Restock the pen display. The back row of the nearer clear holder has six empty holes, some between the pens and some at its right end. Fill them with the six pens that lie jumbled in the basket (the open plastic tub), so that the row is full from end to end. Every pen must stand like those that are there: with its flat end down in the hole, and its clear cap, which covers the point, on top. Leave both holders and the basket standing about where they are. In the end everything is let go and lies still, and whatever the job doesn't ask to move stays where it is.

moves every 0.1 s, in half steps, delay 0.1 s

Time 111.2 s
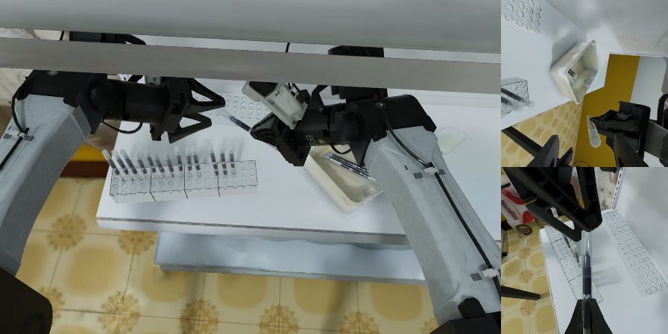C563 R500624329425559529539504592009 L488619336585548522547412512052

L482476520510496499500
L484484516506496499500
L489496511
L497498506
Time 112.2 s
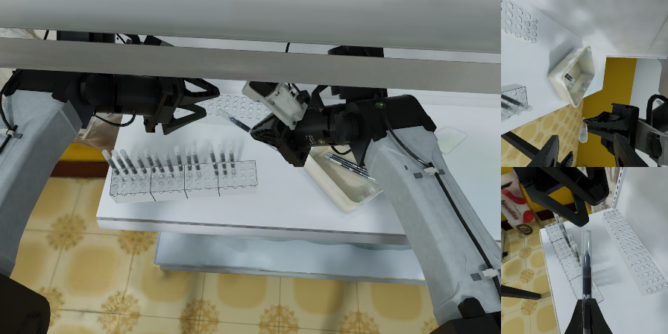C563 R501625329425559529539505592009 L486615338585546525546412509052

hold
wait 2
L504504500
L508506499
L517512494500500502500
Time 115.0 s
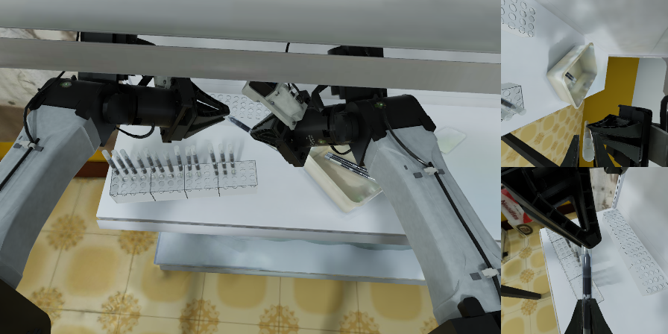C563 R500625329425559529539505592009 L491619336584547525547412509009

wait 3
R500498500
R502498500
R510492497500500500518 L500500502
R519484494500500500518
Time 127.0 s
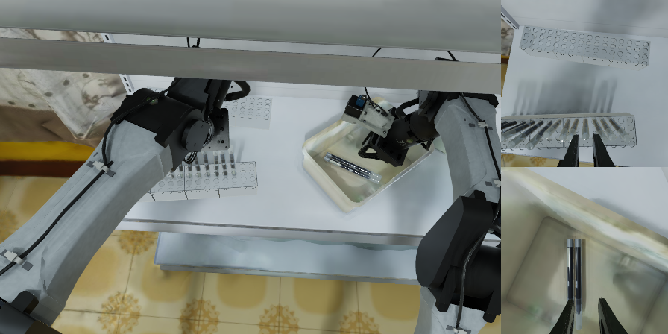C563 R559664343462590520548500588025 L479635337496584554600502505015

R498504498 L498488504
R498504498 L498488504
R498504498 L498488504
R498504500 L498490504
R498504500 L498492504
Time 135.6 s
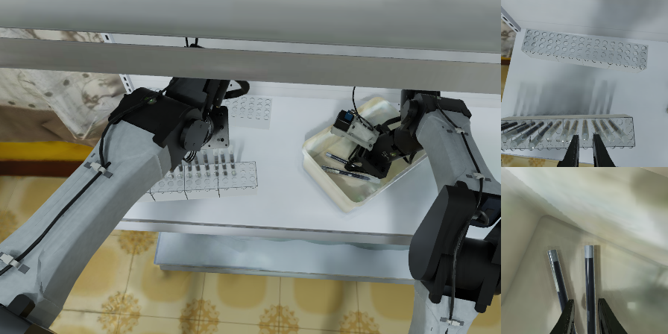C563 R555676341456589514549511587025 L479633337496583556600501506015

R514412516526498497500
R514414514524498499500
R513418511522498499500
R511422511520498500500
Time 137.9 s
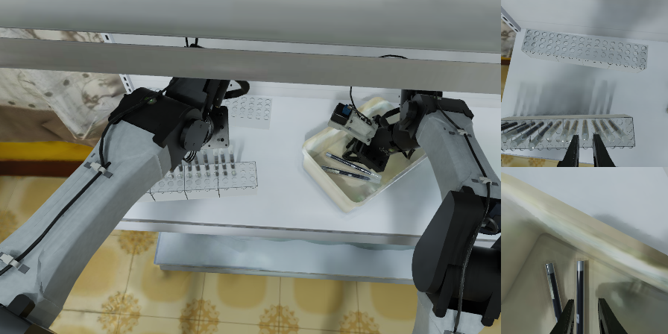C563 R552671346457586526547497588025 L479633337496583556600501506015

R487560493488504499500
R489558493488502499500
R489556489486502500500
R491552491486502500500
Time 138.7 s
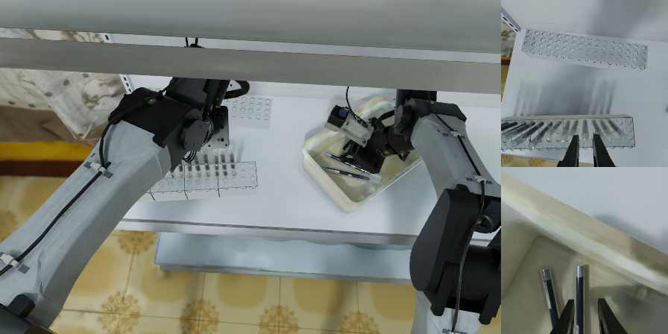C563 R551674346457586526547497588025 L479633337496583556600501506015

R493538493490502499500
R498522496494502499500
R502510500
R502510500
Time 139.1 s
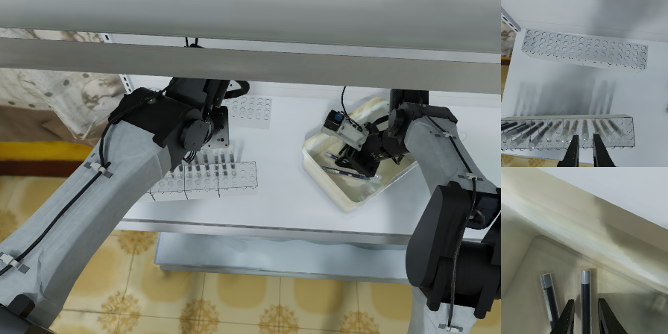C563 R550678345456587523548501588025 L479633337496583556600501506015

R502510500
R502508500
R502508500
R502508500
R502508500498500498481 L502500500500500500527
R502508500498500498481 L502498500500498498527
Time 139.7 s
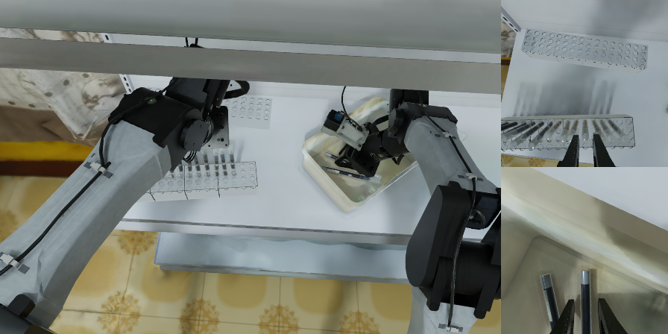C563 R550678345456587523548501588019 L479633337496583556600501506022

R502508498498498498492 L506496501504498496512
R502508498 L512496503505496491500
R505480507504498498500 L518494502507496489500
R510452515506498497500 L522496495505496487500
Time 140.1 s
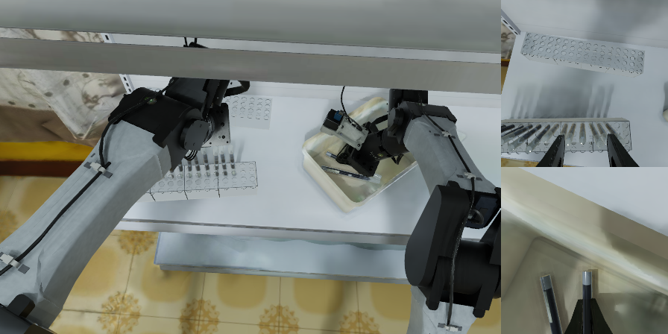C563 R550678345456587522548502587009 L480632339498581559600497508041

R510410513504504500500 L527498493504496483500
R512368513504510502500 L531498490506494481500
R503338508503526506500 L533498486506494479500
R498328502499540508500 L534500482503494477500
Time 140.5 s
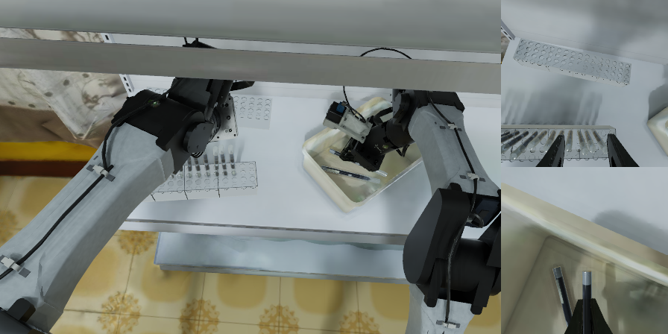C563 R551670344458589517551507586009 L484630341502577563599489511041

R487344493489560513500 L536502482503494475500
R478350499487572514500 L538502483503494473500
R466374502480586516500 L540502481503496471500
R460398503474598519500 L540500481503496471500
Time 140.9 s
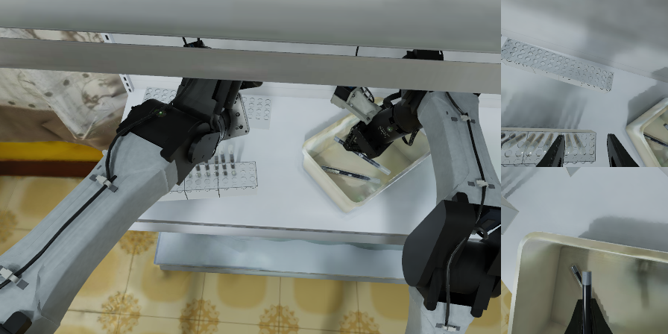C563 R549658343460590516572521566009 L489627342508572569596476513041

R458412505471610524500 L540500479502496470500
R458416505469618524500 L540500477500496470500
R458416501467624528500 L539500475500498470500
R458420499465628528500 L539500475501498472500
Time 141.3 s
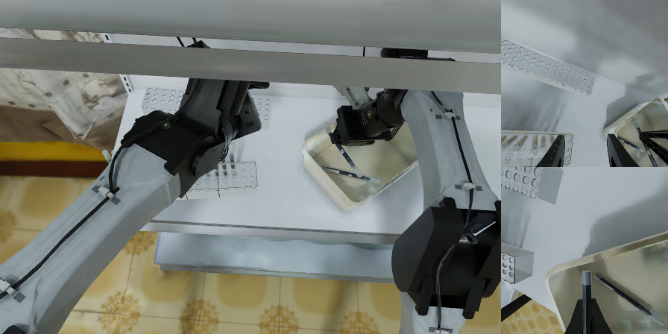C563 R541654344463591518593536509009 L496623342518565574590458515041

R457420495464630532500 L537500475499500472500
R459422497466630532500 L535502476499500472500
R461420494468626532500 L531502476497500474500
R463420494471622532500 L531504474497500476500
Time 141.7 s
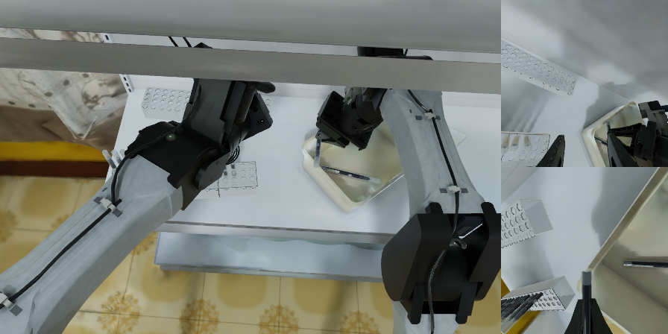C563 R533652344464591519573541446009 L501620341525558577582445514041

R467422496475612531500 L529504474497502478500
R471422493479606529500 L527506473496502480500
R477424495483592526500 L521510475494504485500
R481426492487580524500 L520510478494504487500
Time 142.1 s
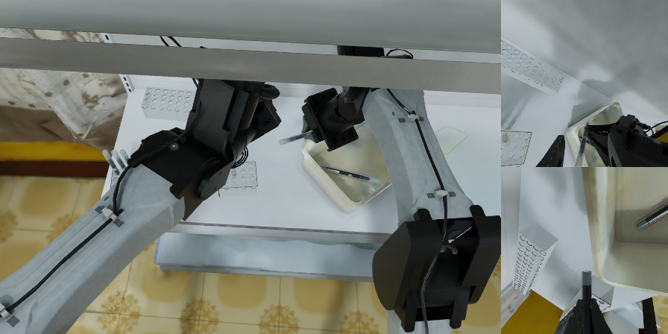C563 R527650344466591522531533411009 L505617339530554579575436514041

R489428495496560519500 L516514478495504489500
R494428497502546514500 L514516478495504493500
R499428494507528509500 L510518481496504496500
R502430496511516507500 L508518483494506499500
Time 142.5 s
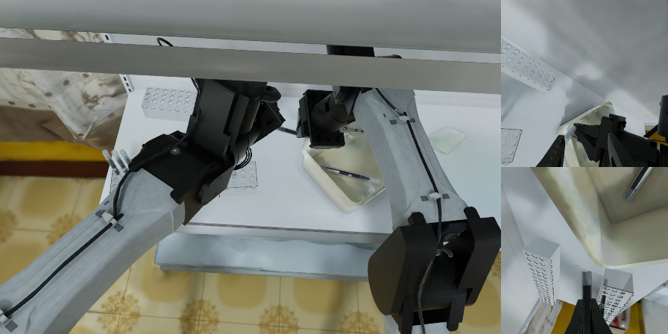C563 R525650343466591523506527404009 L506616339533552579572432514041

R504432496513508505500 L506518483494506501500
R504432496515504504500 L506518483494506501500
R504432496514502502500 L504518483494506501500
R504432496514500502500 L504516485496504500500
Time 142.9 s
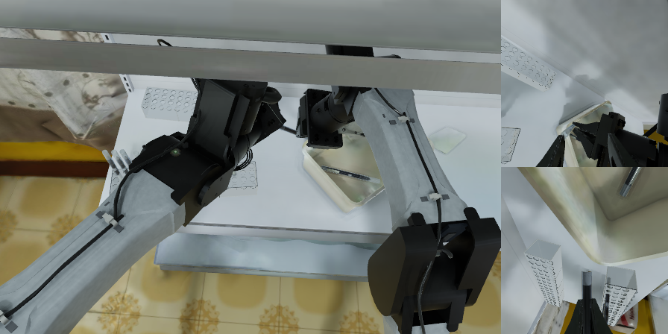C563 R524649343467591524501526403009 L507617338534552578572432514041

R504436496514500502500 L503512490
R504452496512500503500 L503506494
R504472498506500501500
R502494500
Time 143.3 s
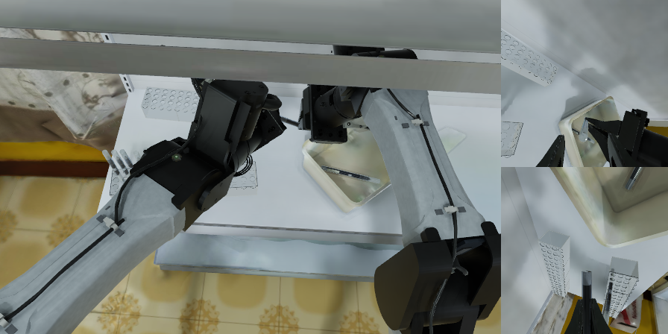C563 R525640343466589531501533406009 L507619337535553577572432514041

R502508502
R502508502
R500508502
R498508502
R498508502
R498508502
R500506502
R500506502
R500506502
R500506502
R500504502
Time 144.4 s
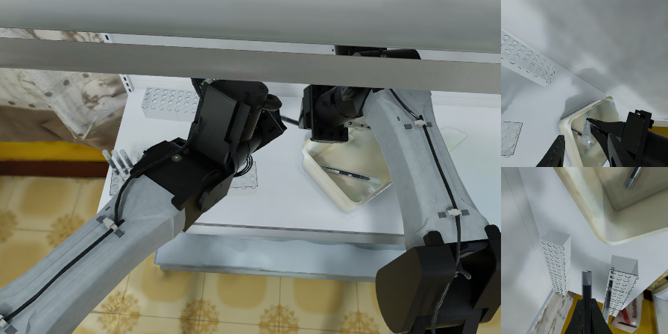C563 R525640343466589530501532405009 L507618337535553577572432514041

hold
hold
hold
hold
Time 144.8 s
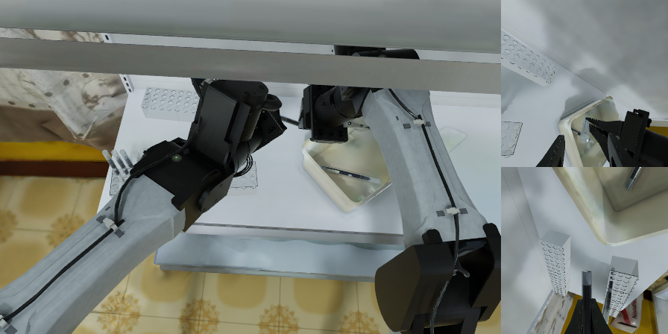C563 R525641343466589530501532405009 L507618337535553577572432514041

hold
L500504502
L502508504502500496500
L509516507
L515528508501500494500
L523534509
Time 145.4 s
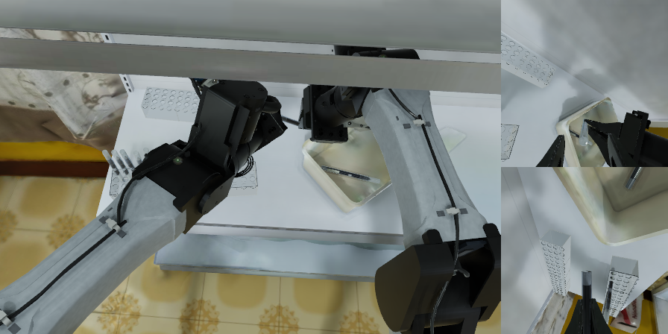C563 R525641343466589530501532405009 L508618338536549579570429512041

L527546509
L523550509492500503487
L518554512491500505487
L511546511493500505494
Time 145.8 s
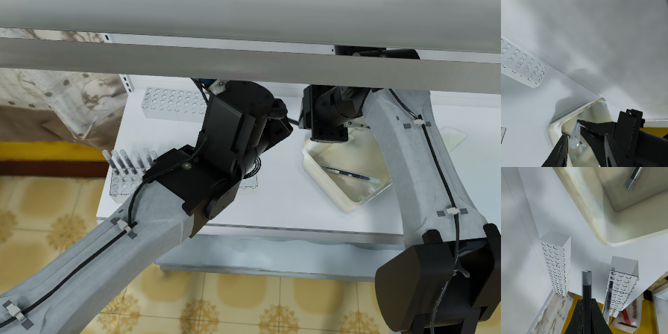C563 R525641343466589530500532405009 L511620338537548579568428511029

L509534509495500505500
L507530509
L507532509495500505500
L505530509495500505500
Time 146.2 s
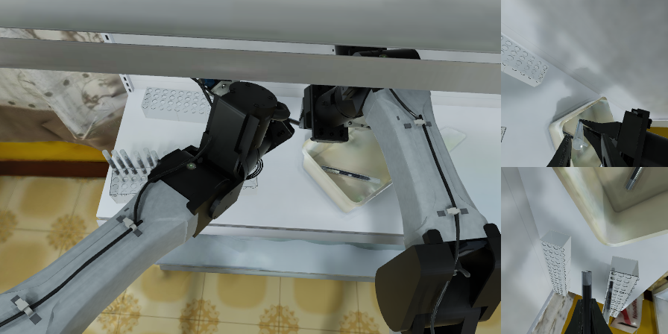C563 R525641343466589530500532405009 L512622338538549579569428512029

L505524509
L503508506
L502496504
L500490504
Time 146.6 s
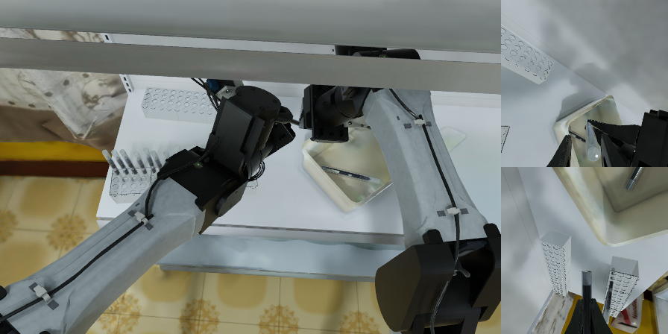C563 R525641343466589530500532405009 L512626338537552578570430513029

L500490504
L500492504
hold
hold
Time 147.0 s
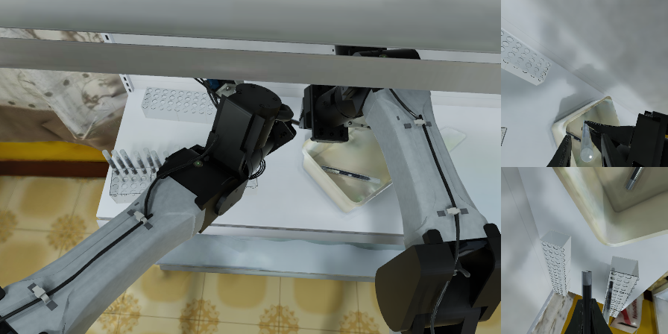C563 R525641343466589530501532405009 L513624339537550578570429513029

hold
hold
hold
hold
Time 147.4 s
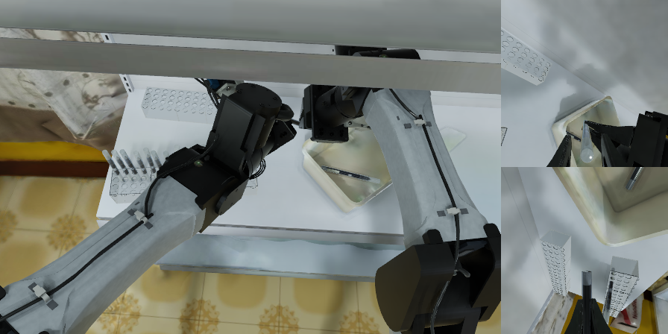C563 R525641343466589530501532405009 L513624339537551578570430513029

hold
L500500500500500500477
L500500500500500500477
L500500500500500500492
hold
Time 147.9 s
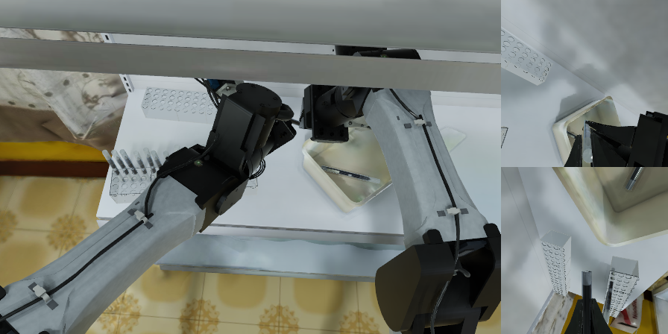C563 R525641343466589530500532405009 L513625339537551578570430513009

hold
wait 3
R504490496500500500518
R507480493500500500518 L500500500
R513468490504494498511 L495504505497500510500
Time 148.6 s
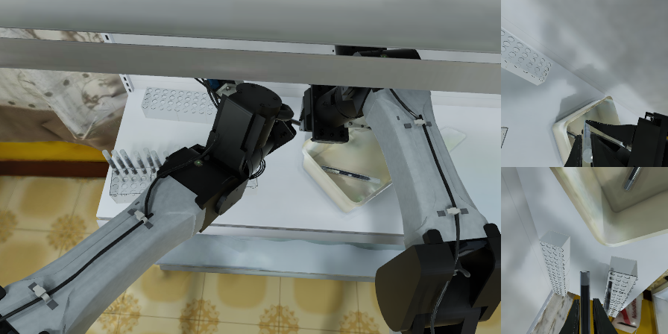C563 R525641342466590528501530405025 L513625339537551578570430513009

R517458494508488497500 L489508509495502523500
R524468497513474492500 L480510514493504539500
R527478503519460490500 L472512517492504549500
R527496503522442485500 L462508517491508559500
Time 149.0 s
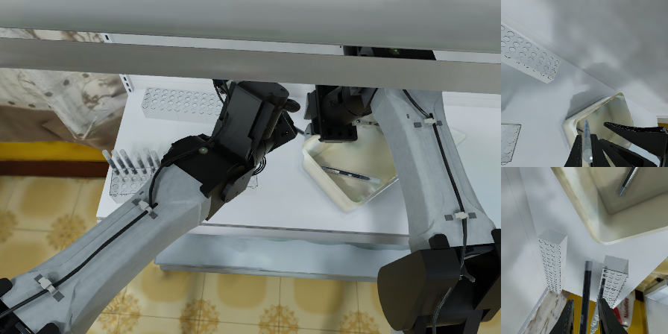C563 R528637340467590527511532406025 L511627339529563572581444516009

R525506503524428483500 L452506516489510564500
R527516503528414481500 L445502512489512564500
R531524504532404478500 L441498511489514562500
R532528502536392478500 L444502507490514554500
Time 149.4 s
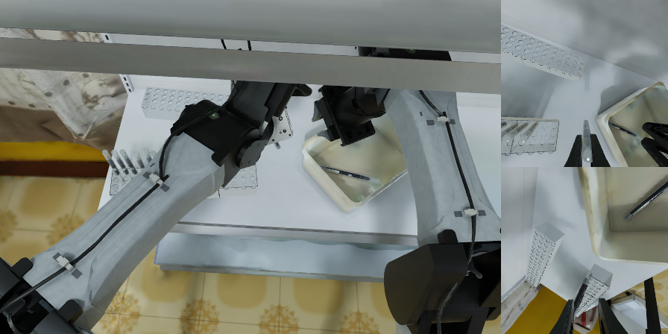C563 R533640341466591525547539421025 L505629339511577563596475513009

R534532498538384477500 L450506504491512547500
R536536498542376477500 L462514502492508533500
R536536496544372479500 L472518503493504523500
R534536494546370481500 L476522503494500515500
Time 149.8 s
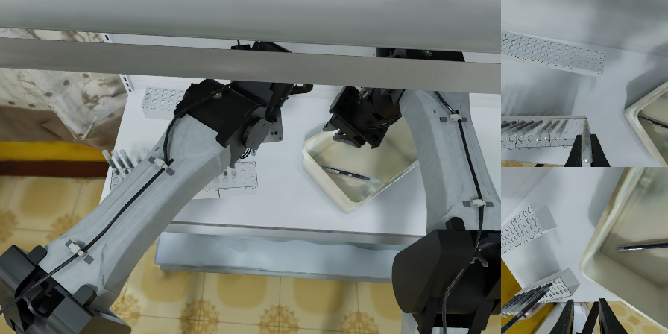C563 R539644341464591521582542460025 L500630338501581558599493508009

R534536494548368482500 L478522503493498513500
R531536492548370484500 L480520500495496509500
R531534492551372486500 L482518502497496508500
R529530493551378490500 L484512502499496506500
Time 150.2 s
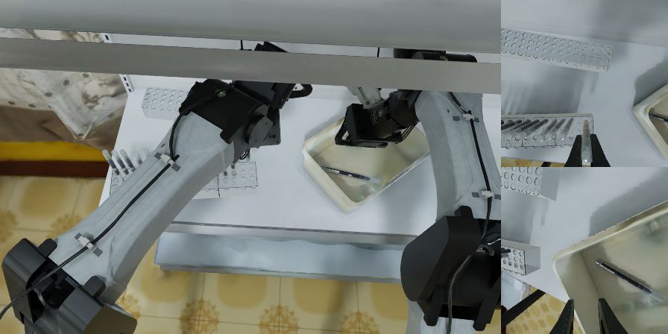C563 R547650339461591516589532532025 L499633338498583555600498506009

R525528491549384492500 L484512502499496506500
R521528489546394495500 L484512500497496506500
R519528488542402497500 L484512500497496506500
R509534489534416500500 L484510502498496504500
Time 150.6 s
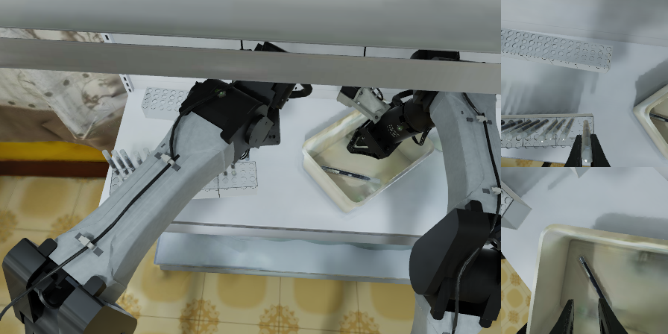C563 R551653339459590516564517575025 L499633338498583555600498507009

R503542492530428502500 L488506503
R489550493521446504500 L490504501
R479556496515460504500 L494504499
R475550497509476505500 L498506496
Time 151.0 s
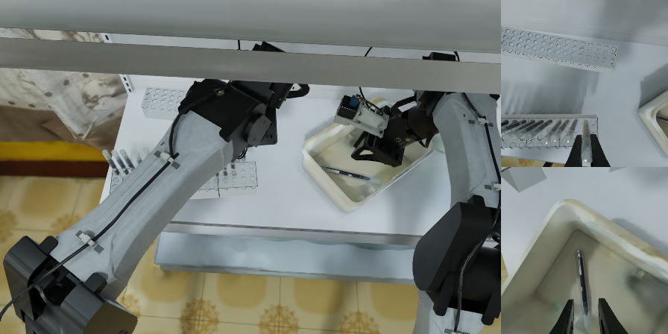C563 R553659339456589514533501594025 L497634339496583555600500508009

R475542495503486508500 L498506496
R477526493499494508500 L500504496
R477514495497496508500
R479508494497498508500 L500496500
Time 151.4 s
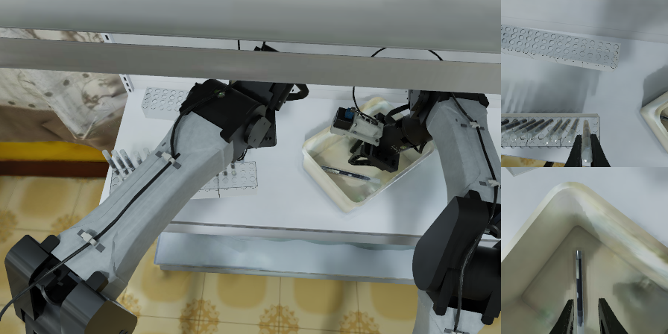C563 R553664338456589514529500596025 L497635338495584554600501508009

R479508496497498508500 L502494500
R479508494497498508500 L500494500
R479508496497498508500 L500494500
R483508494497498506500 L500494500
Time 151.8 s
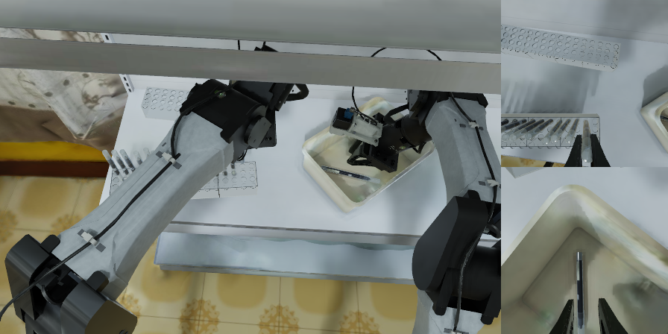C563 R551663338454588513528500596025 L497635338495584554600501508009

R489508495 L500494500
R496504496 L500494500
L500494500
L500494500
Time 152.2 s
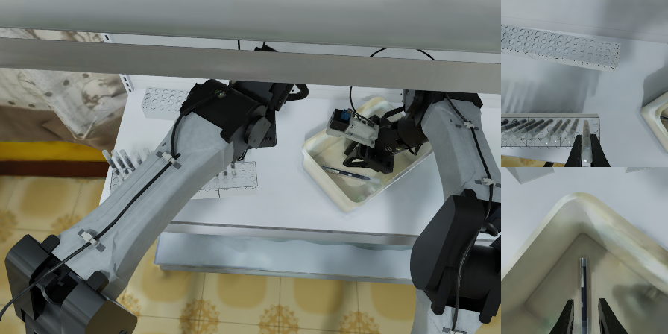C563 R550664338452587512528502596025 L497635338495584554600501508009

L500494500
L500494500
L500494500
L502494500
L502494500
L502494500
L502494500
L502496500
L502496500
L502496500
L500496500
L500496500
L500496500
L500496500
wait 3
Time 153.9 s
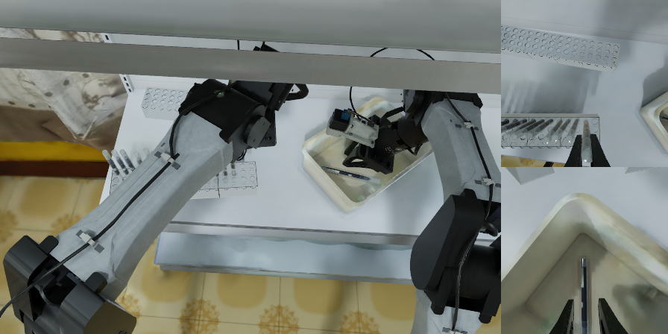C563 R550664338452587512528502596025 L497635338495584555600501508009

hold
R492514503 L500504496498496500500
R484526504 L497510492496492498500
R474544505 L497516494494492499500
R466556504 L500524496492496501500
R470554502 L502534500492498503500
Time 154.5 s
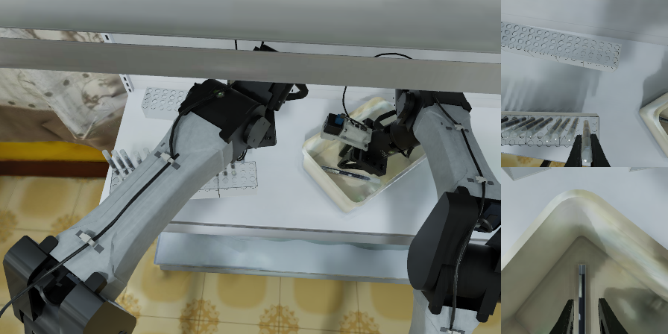C563 R546671339452587513526500597025 L497635338495584554599499511009

R476546499496504500500 L504542504491498505500
R484530502 L504552504491498507500
R490520503498506500500 L507560507489500507500
R494514503498506500500 L507560507489500507500
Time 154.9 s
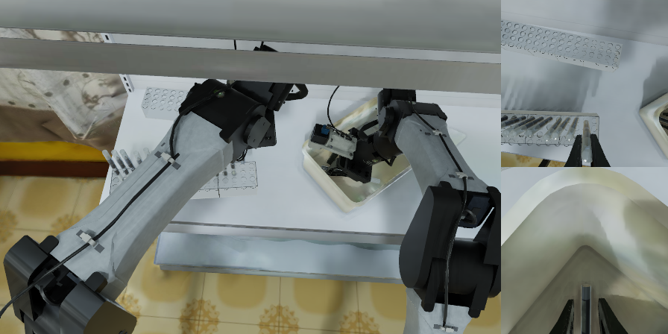C563 R543677339452587512526500597025 L497635338495584554599499511009

R496512502 L507556507491500507500
R498510500 L505544505493500505500
R498510500 L505538505495500505500
R498510498 L505540505493500505500
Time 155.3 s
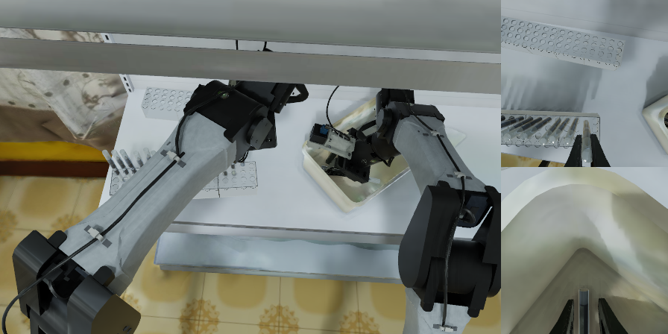C563 R543677339451586513527500596025 L497637338494585553599500512009

R498510498 L504540504493500505500
R498510498 L504536504495500505500
R498510498 L502522502
R500510498 L502506502
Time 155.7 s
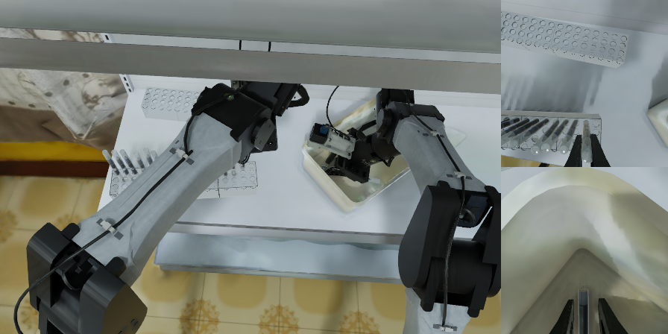C563 R543677340451586514527500596025 L497642339492586550599502511009

R500510498
R500510498
R500510498
R500510496
R500510496
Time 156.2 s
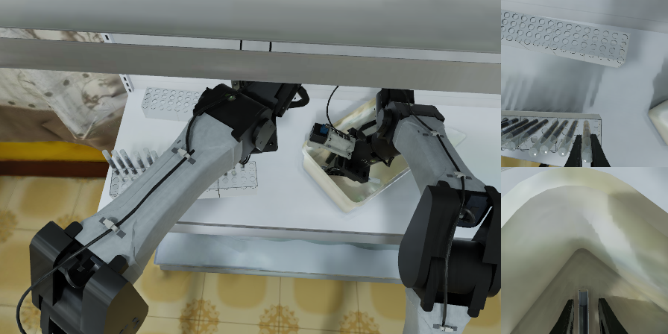C563 R542677340451586514528501596025 L497643339492586550599503512009

R500510496
R500510496
R500510496498500496480 L500502502
R500510496498500496480 L500508502498498500500
R502508498498500496492 L498514500
R504508498 L498518500496496500500
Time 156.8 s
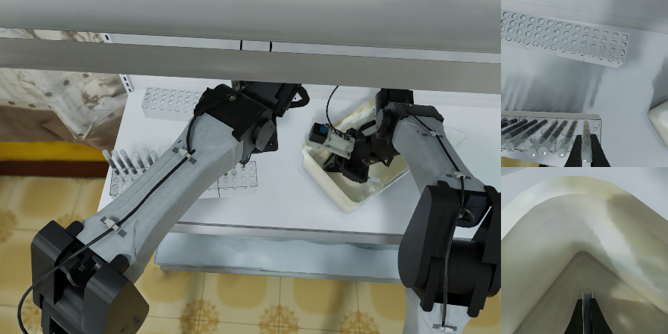C563 R542677340450586514528501596009 L497644339492586550599503512009

R505482507499500494500 L498512498
R506454519504500496500 L500510498
R509412523505500495500 L500498498500500500507
R509372529510502499500 L500490496500500500507
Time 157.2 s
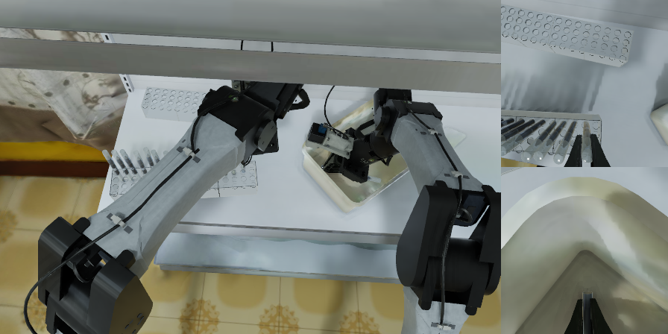C563 R542676339452587509527505596009 L498645339491587549599503513011

R509344525512508501500 L497464494505500495505
R506342515510512501500 L495438493509500493500
R504370504498526502500 L493424491513500490500
R504392504494540503500 L493408489517500488500
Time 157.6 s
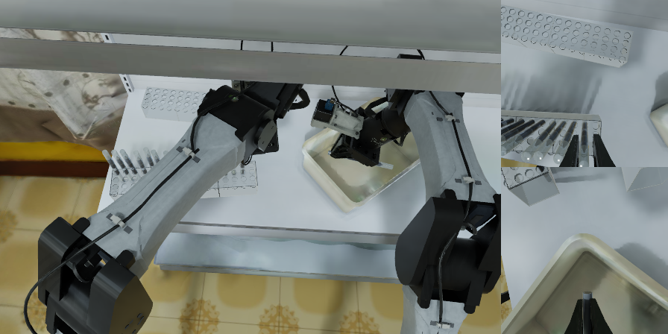C563 R543656339453588509532507595009 L498644339492586550599502513015

R502432504485556506500 L497414488517498488500
R500452502477568507500 L503432490514498486500
R496454498469584508500 L509456489512496484500
R496452500467594508500 L514468486510494481500
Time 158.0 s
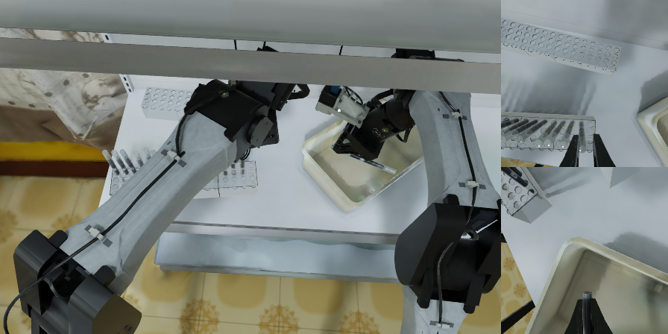C563 R543657339455589508557522579009 L498636341496583556599495515015

R496442502467606508500 L518472480509492477535
R496434502467614510500 L527472475509492473535
R498434502463622512500 L535470470508492469516
R498438500461626515500 L538470467510492465500
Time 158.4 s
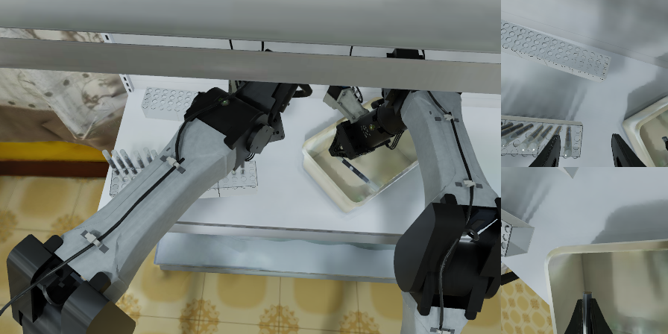C563 R542658339459591510587536533009 L502635341502579561597483519050

R498442500462630517500 L538470465509492461500
R498444500464632516500 L538472461507492461500
R498442500466630516500 L536472462505492459500
R500440500468630518500 L536472460505494459500
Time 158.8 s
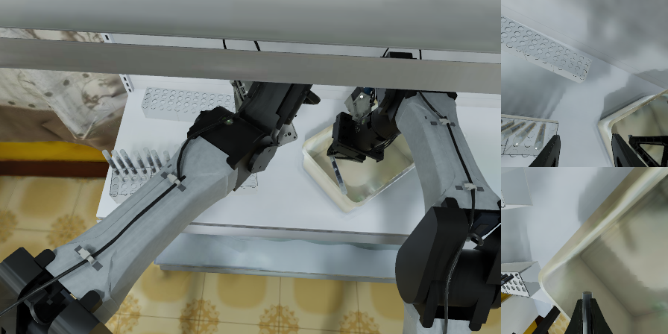C563 R541659338462592513588540475009 L508633340511573567591466522050

R502442500472624519500 L533472458503494459500
R502442500474620519500 L531472456503496459500
R502442500478610519500 L529472456502496462500
R502442500482602516500 L525474457500498466500
